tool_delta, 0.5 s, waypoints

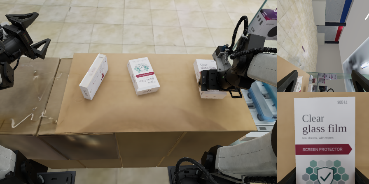R 287 501 372, -3 89 46, 100 3 1, 82. L -305 374 486, 47 2 88, 0 -100 3, 93. Camera 558, 3 84 55, 100 -4 0

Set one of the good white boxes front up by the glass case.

R485506512496498498498 L500500500500500500501
